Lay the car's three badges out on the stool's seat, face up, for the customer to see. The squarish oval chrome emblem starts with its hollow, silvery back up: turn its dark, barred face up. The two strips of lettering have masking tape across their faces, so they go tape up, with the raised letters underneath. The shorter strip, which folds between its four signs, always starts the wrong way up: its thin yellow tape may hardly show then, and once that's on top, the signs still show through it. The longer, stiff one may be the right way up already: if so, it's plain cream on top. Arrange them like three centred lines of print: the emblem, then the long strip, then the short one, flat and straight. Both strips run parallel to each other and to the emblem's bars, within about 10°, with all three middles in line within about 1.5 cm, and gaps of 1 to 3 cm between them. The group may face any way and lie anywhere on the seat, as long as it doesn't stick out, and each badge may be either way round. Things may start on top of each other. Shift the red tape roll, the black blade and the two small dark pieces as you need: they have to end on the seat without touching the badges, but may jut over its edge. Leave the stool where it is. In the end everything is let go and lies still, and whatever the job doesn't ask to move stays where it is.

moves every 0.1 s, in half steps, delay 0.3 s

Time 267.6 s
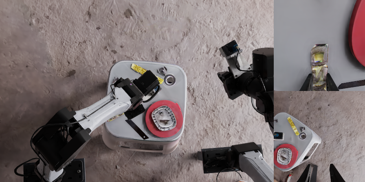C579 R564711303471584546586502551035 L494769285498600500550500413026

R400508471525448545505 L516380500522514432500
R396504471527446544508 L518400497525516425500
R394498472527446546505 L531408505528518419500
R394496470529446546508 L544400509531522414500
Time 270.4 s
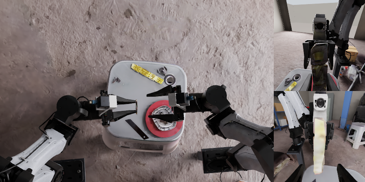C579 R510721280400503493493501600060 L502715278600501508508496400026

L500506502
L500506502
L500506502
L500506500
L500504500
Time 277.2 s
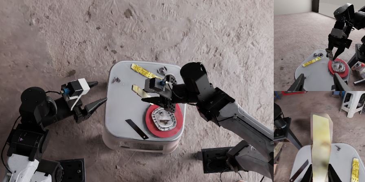C579 R506734291418557504514513598027 L473708290579536549557487419052

R527578532482526412500 L377540505447442551500
R531574530482528412500 L387538501452446546500
R535570527482528412500 L396532496458450541500
R538560521483526418500 L418526490467460533500
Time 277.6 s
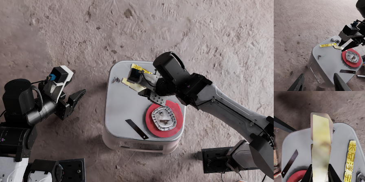C579 R504745298448585504529513595027 L456709295551563559581489442052

R539550516485524425500 L433516488473468524500
R543536505489520439500 L455514487482478515500
R540522500490516449500 L472514486487486508500
R537508490493510465500 L486510486490490503500
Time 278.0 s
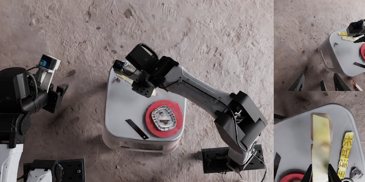C579 R502755305482598501543507590027 L444712297526579555592497460052

R530500487494506477500 L490506489492494501500
R526498486497502482500 L495506491494494499500
R521496489498502486500 L497504490496496499500
R515496490498500490500 L497502492
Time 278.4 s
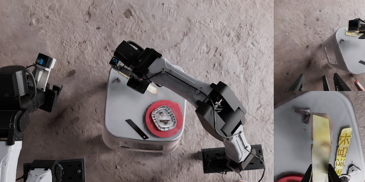C579 R505758306498600498549503587027 L440714297520583553594500465052

R513496492498500490500 L497502494
R509496493499500492500 L497500496
R506498497
R504502497
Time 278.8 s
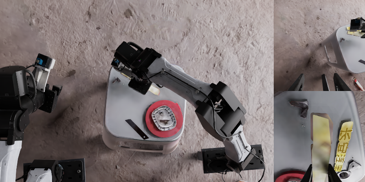C579 R506758305501600498549502587027 L440714296520583552594499466052

R504504499
hold
hold
hold
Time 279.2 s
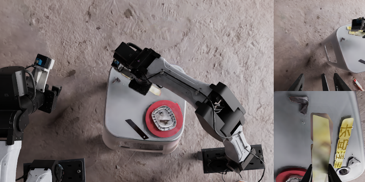C579 R507757305503600498549501587027 L440714296520583552594498466052

hold
R498512502
R498524502500498502500
R499538504
R499548504500496502500
R502546502
R501538504
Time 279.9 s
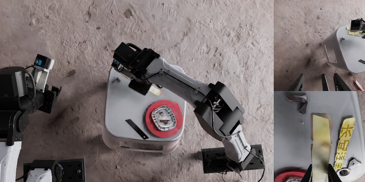C579 R506759305503600498549500587027 L440714295520583552594499466052

R501522504
R501512504
R504510501
R506510499
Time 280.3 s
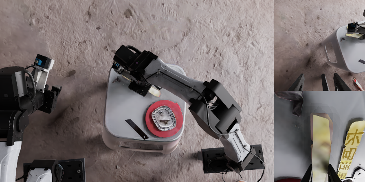C579 R506764305503600498549501587027 L440714295520583552594499466052

R506510499
R504506499
hold
hold
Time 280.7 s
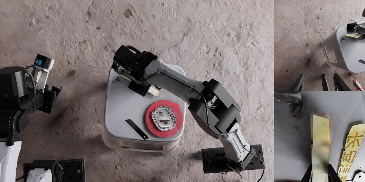C579 R506765305503600498548500588027 L440714295520583552594499466052

hold
hold
hold
R502500500500500500514
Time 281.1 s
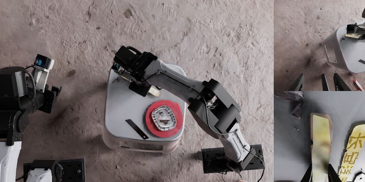C579 R506766305503600498547500588027 L440714295520583552594499466052

R502498500500500500511
R502498500500500500507
hold
hold
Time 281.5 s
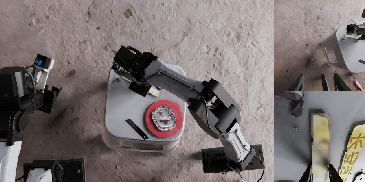C579 R507766305503600498547500588038 L440714295520583552594498466052

hold
R500484500
R500470500
R502450498500500500509
R500428498500500502509
R515428467503522504529
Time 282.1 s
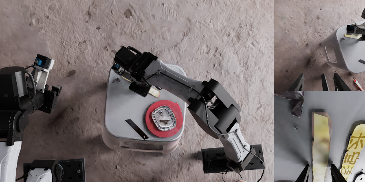C579 R507766305504600497547501588038 L440714295520583552594498466052

R536436434505546503524
R558454400503566504536
R556470390505576503524
R540482403505574505513
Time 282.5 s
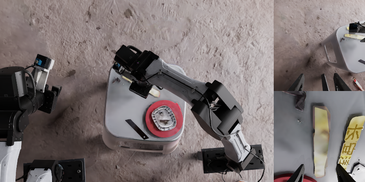C579 R513759299505600496556501583075 L440714295520583552594498466052

R530486420507572507500
R516486447507560509500
R510486460507548507500
R497486480505532507500
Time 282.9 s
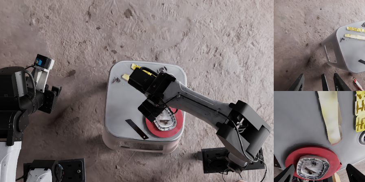C579 R522758283506600495577499564093 L440714295520583552594498466052

R491488491503520508500
R490490498503512506500
R490490498503508506500
R491490497503506506500
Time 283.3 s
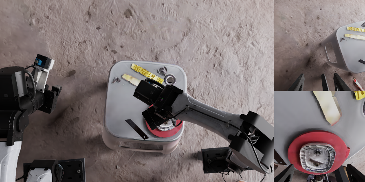C579 R524757278505600496587498550093 L440714296520583552594498466052

R491490497503504506500
R493490497
R496492499
R498496498
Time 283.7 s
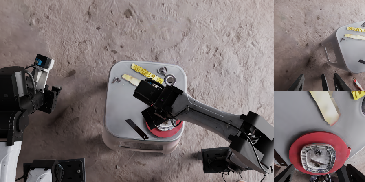C579 R523757278503600497588499547093 L440714296520583552594498466052

hold
hold
hold
hold
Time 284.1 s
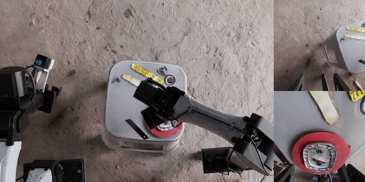C579 R523756278502600497588500547093 L440714296520583552594498466052

R500508500
R500516500
R500528500
R498536502
R496540503
R496542503
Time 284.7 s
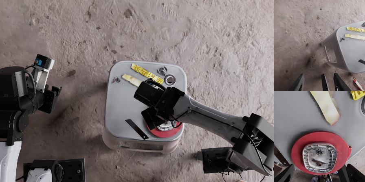C579 R523757278502600498588500547093 L440714296520583552594498466052

R496538503
R498532500
R498524500
R500518500
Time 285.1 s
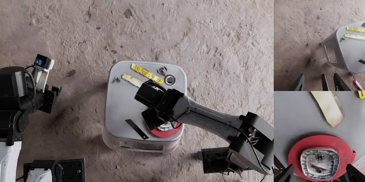C579 R523761278501600498588500547093 L440714296520583552594498466053

R502516500
R502516500
R502516498497498494500
R504516497497498494500
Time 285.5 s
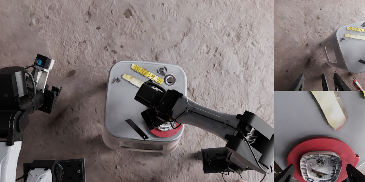C579 R522762278500600499588501547093 L440714296520583552594498466053

R502512500
R500504500
hold
hold
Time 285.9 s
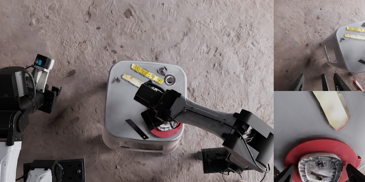C579 R523764278502600497588500547093 L440714296520583552594498466053

R498500502500500500460
R498502502500500500460
R502500502500500498460
R502500502500500498460
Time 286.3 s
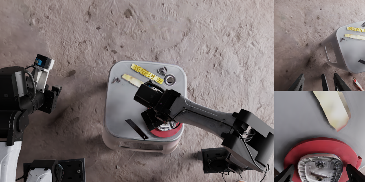C579 R522764278501600497588501547076 L440714296520583552594498466053

R502500502500500498460
R502500502500500498460
R502468502 L516502498503508493505
R502434502 L531506493508514489505
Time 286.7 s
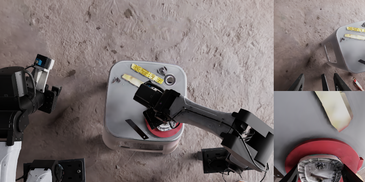C579 R522764278501600497588500547073 L440714296520583552594498466053

R496408503508492513490 L557508487515526479510
R492390503516484528490 L575502485522534474508
R490396502525474545490 L589496486528542469512
R488412502531466554490 L594494490529544467509
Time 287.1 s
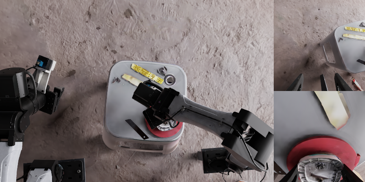C579 R522760278502600496588500548073 L442716294525582552593495463058

R486436500531460558490 L595492489531546465512
R472440504534458564490 L596490491533546463508
R457432513537458571490 L597484489535546462511
R450422516540456577490 L597480489535546462508
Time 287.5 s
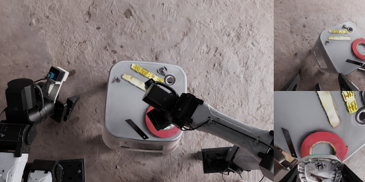C579 R523746277478597509577512562073 L457720290550569552581485443073

R446416514540454579490 L597478489535546462512
R446412514543452580490 L594476490534544460509
R445408510543450580490 L594476490534544460510
R444402507545448582490 L593472488536542458507
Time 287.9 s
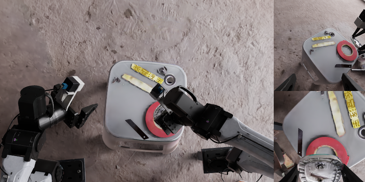C579 R522741278452586516562521575073 L469722287569555547566481427084

R446394502547448584490 L593470488536542458505
R447388500550446585490 L591468488536542458500
R451382495552446587490 L589466488538542458500
R456376493554446589490 L589460486540542455500
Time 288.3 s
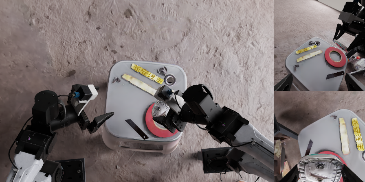C579 R518736280425564515540526588073 L482724283586536536545481413092

R462382490553450581490 L580456484540538457500
R472384486552454575490 L571446485542534457500
R479390485546462564490 L553442488539526464500
R489402481541468554490 L539448488532520469500
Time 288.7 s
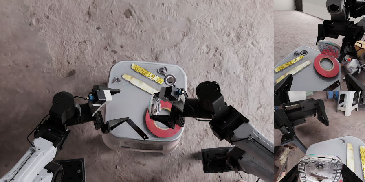C579 R513729281406534506514522597073 L495729281596520520523481405092

R497420480532478540490 L523452490525512478500
R503438481525484529490 L513462492518508485500
R507452483517490520490 L507474495511504490500
R508466487512494514490 L506484497505504495500
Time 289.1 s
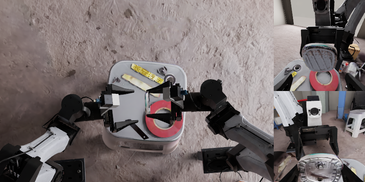C579 R509721282401512496497509600073 L502725279599505511511491401092

R508474489508496511490 L506490499
R509478491507496509490 L506494499
R507480493507496507490 L504494501
R505484495505498505490 L504494501
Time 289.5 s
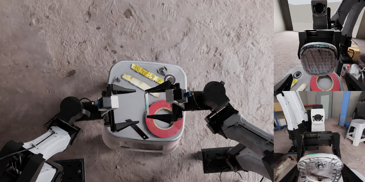C579 R509718281400506494494504600073 L502722279600501509509495401092

R503488495 L503496504
R502492498 L503496504
L501498504
L500498502
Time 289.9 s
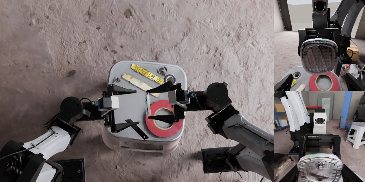C579 R509716280400503492492502600073 L503722278600501508508495400092

hold
hold
hold
hold
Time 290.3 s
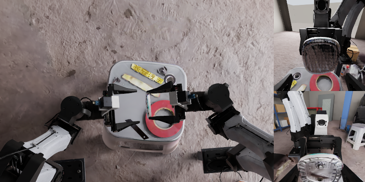C579 R510715280400503492492501600073 L503721279600501508508495400092

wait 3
R496502501 L504500499
R490502502 L508500499
R484502500 L516500498
R478500501 L520502499
R476500500 L518504501
R474496504 L517504505
R479494507 L511502506
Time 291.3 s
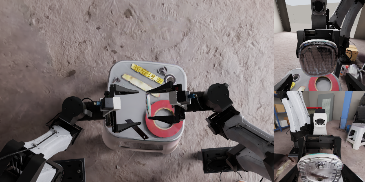C579 R509716279400504492492502600073 L505721277600501506506496400092

R481492507 L509502507
R485492506 L505502507
R486490504 L503502506
R489490506 L501502506
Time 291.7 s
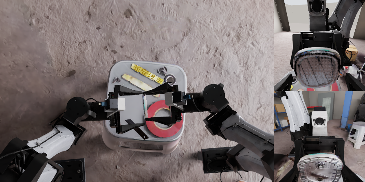C579 R507717279400504492492503600073 L507721277600501506506496400092

R489490506 L501504506
R489490506 L501502504
R488490504 L501502504
R490490503
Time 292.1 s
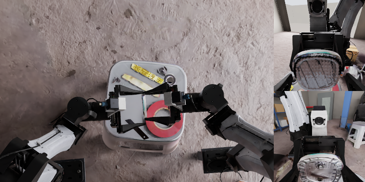C579 R507717279400504492492503600073 L507721278600501507507496400093

R494492501
R498496502
hold
hold
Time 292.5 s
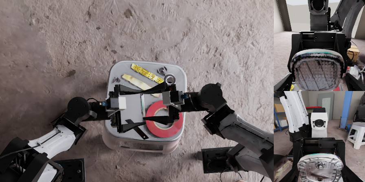C579 R505716280400504492492502600073 L508721278600501508508496400093

hold
L500502498500500500460
L500502498500500500460
L500502498500500500460
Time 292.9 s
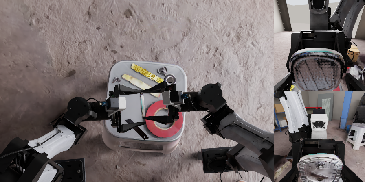C579 R505715280400503492493501600073 L508721278600501508508496400093

L499502496500500500460
L500502498500500500460
L500502498500500500460
hold
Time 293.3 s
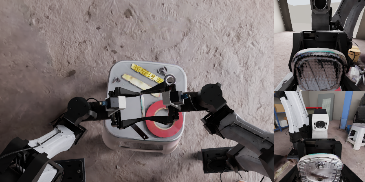C579 R505715280400503492492502600073 L508721279600501509509496400072

hold
hold
hold
L501502496
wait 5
R500500500500500500522
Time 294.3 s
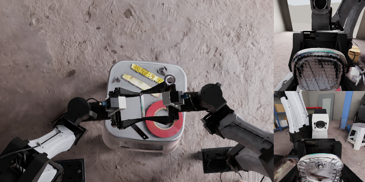C579 R505715280400503492492502600073 L508721279600501509509496401072

R500500500500500500522
R500500502500502500520
L495500507
L493500509
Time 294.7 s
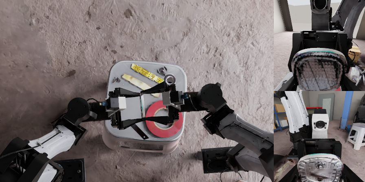C579 R505716280400503492492502600093 L508721277600501508508496400072

L495500507
R499500496 L497500505
R520500497 L480500501
R540500500 L464502500
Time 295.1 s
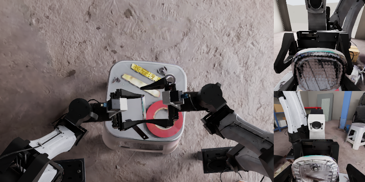C579 R505716280400503493493502600094 L508721278600501508508496400072

R570500509494512487500 L460516502505508519490
R591504512486522474500 L466522503514518536490
R597510515476534461500 L481536505518526554490
R594530522462540449500 L488558504517532568490
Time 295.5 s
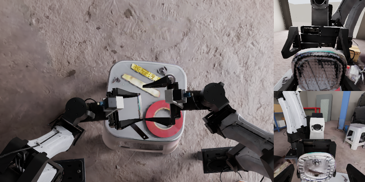C579 R512712284400504500500500600094 L503724279599505510510496401072

R594548530451546443500 L488590498510532579490
R598562532446552437500 L480606491507534588490
R603566527444556438500 L475608494508534594490
R606560520446556439500 L468606491511534597490
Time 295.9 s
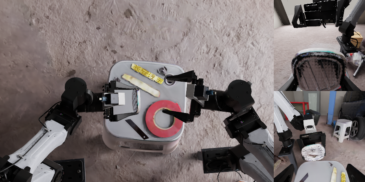C579 R524706288403517519519502598094 L503725284597525503501510400072

R610554520450556441500 L463600483513534595490
R612546519453556443500 L458594480512534591490
R612542519455556442500 L456586489514532589490
R612538519455558442500 L457576498516530589490
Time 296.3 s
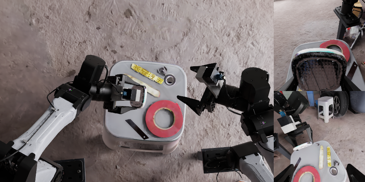C579 R539707296421546541551511586094 L502738288578563495483514403072

R605536514460554448500 L458568502515528587490
R599532511464550453500 L458564506515528587490
R581524502470540464500 L457556507514524579490
R564518498476532473500 L457548507513522573490
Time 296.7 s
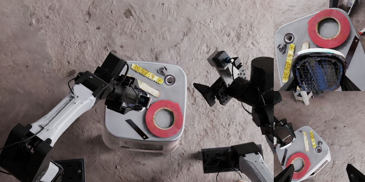C579 R554709303450571549575507566094 L499751289545589493462512408072

R541514492483522482500 L458532502511516559490
R524512486488514490500 L464518502507512547490
R512510486491508495500 L469506497503508532490
R506506489494504499500 L475498494499504520490
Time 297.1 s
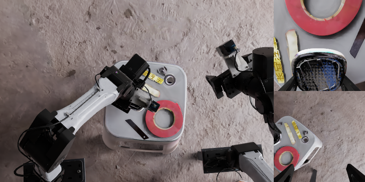C579 R563711305471583548585500552094 L495761292511599498448504414072

R504504489494504501500 L480496491496502515490
R502502490494502501500 L486494488496502511490
R500502490 L488494488495502509490
R499500494 L490494487495502509490
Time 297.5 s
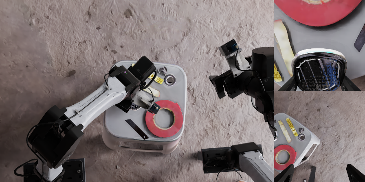C579 R565711304474584547587499550094 L493762293503600501447502415072

L492496489495502507490
L495498491495502505490
L497500492
L497502494
